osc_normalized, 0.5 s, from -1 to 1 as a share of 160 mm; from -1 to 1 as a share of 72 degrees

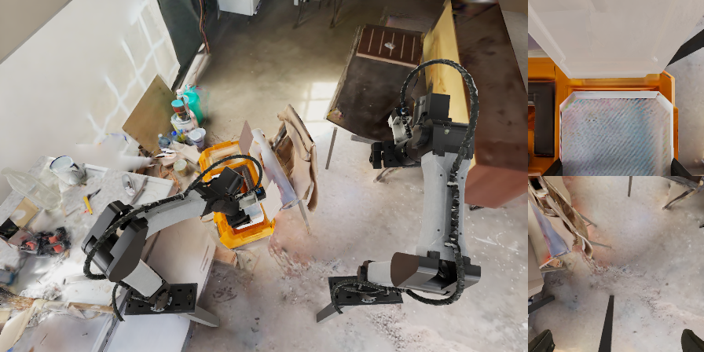R 275 -357 310, 44 -1 -90, -1 -100 1, 93. L 251 47 64, 17 -42 -89, -95 -29 -4, 67. Camera -141 -21 926, 53 0 -85, -4 -100 -3

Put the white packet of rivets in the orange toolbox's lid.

[0.000, 0.000, 0.000, 0.000, 0.000, 0.000, -1.00, 0.038, 0.015, -0.170, -0.004, -0.008, 0.003, 0.40]
